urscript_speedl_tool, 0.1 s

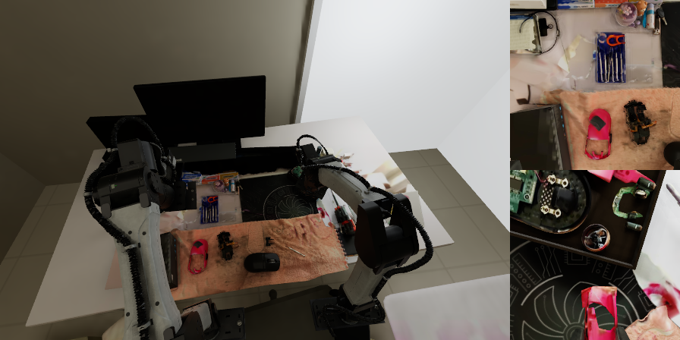R 199 712 452, 14 95 29, 85 3 -52, 19. L -224 505 300, -5 89 46, 100 1 9, 94. Camera 804, -1 79 62, 100 2 0

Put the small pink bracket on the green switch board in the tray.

speedl(in_tool([0.134, -0.040, 0.114, -0.26, -0.03, 0.70]), a=5) # right
rq_move(234) # right
speedl(in_tool([0.000, 0.000, 0.000, 0.00, 0.00, 0.00]), a=5) # left
rq_move(0) # left
